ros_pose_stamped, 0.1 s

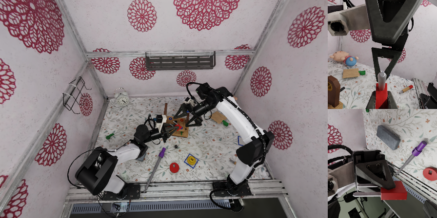R 272 -35 306, -15 77 -62, -2 -63 -77, 98. L 257 -5 270, 25 -96 12, -95 -22 22, 12. Camera -133 65 891, 64 -1 -77, -3 -100 -1
right_pose: {position: {x: 0.2717, y: -0.0352, z: 0.3057}, orientation: {x: -0.901, y: -0.022, z: 0.073, w: 0.427}}
right_gripper: {position: 0.0975}
left_pose: {position: {x: 0.2575, y: -0.0046, z: 0.2696}, orientation: {x: 0.568, y: -0.346, z: 0.537, w: 0.519}}
left_gripper: {position: 0.0118}

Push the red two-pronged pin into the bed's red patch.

right_pose: {position: {x: 0.2714, y: -0.0361, z: 0.3072}, orientation: {x: -0.898, y: -0.022, z: 0.077, w: 0.432}}
right_gripper: {position: 0.0982}
left_pose: {position: {x: 0.2580, y: -0.0039, z: 0.2693}, orientation: {x: 0.570, y: -0.342, z: 0.538, w: 0.518}}
left_gripper: {position: 0.0000}
